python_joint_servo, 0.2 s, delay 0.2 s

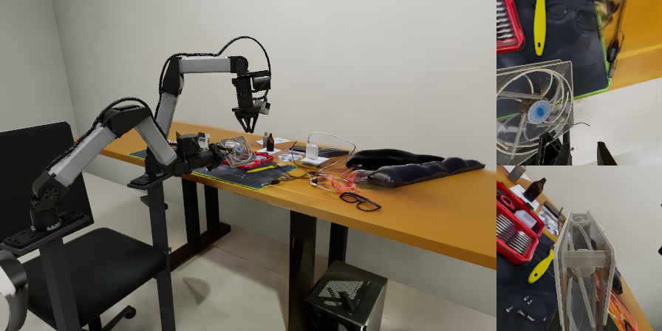R joints 65 142 82 60 0 -50, 268 356 115, 41 91 0, 58 -26 77, 24. L joints 25 109 110 -84 0 -40, 344 389 209, 12 5 -99, 90 -43 8, 22. Camera 855 -764 486, -39 87 -32, 91 41 0
right.servo_j([1.136, 2.477, 1.429, 1.048, -0.008, -0.877])
right.gripper.move(0.024)
left.servo_j([0.438, 1.894, 1.917, -1.463, 0.003, -0.698])
left.gripper.move(0.022)

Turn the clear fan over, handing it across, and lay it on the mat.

right.servo_j([1.129, 2.481, 1.428, 1.060, -0.032, 0.242])
right.gripper.move(0.000)
left.servo_j([0.423, 1.865, 1.856, -1.464, -0.001, -0.722])
left.gripper.move(0.023)
